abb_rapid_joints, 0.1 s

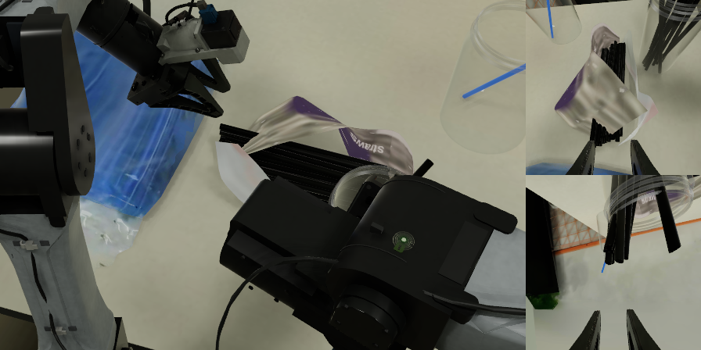R joints 76 82 80 -83 61 -87, 200 -32 285, 86 -17 -49, 26 96 13, 25. L joints 19 105 90 -82 44 109, 337 221 181, 13 -70 -71, -99 -9 -10, 34. Camera -122 10 752, 54 18 -82, 31 -95 0
T_ROB_R: MoveAbsJ [75.9,81.8,79.8,-83.5,60.8,-86.8], vmax, fine, tool0;
T_ROB_R: g_MoveTo 25.4;
T_ROB_L: MoveAbsJ [18.7,105.4,89.6,-82.0,44.4,108.8], vmax, fine, tool0;
T_ROB_L: g_MoveTo 33.7;

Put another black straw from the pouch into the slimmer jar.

T_ROB_R: MoveAbsJ [76.3,78.0,77.9,-83.9,60.6,-87.6], vmax, fine, tool0;
T_ROB_R: g_MoveTo 25.6;
T_ROB_L: MoveAbsJ [19.5,106.6,93.0,-84.2,44.0,110.0], vmax, fine, tool0;
T_ROB_L: g_MoveTo 34.9;
